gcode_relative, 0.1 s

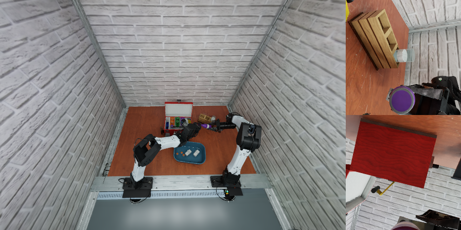R 379 -241 131, 17 91 -37, -97 9 -22, 36. L 357 -139 175, 70 -62 -34, 11 -38 92, 52. Camera -124 69 906, 63 -1 -77, -2 -100 0

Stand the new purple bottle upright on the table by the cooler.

T1 G91 G1 X0.0 Y0.0 Z0.0 A0.0 B0.0 C0.0 S0.0
T2 G91 G1 X4.0 Y-4.8 Z-3.7 A-0.1 B-0.1 C0.1 S51.8
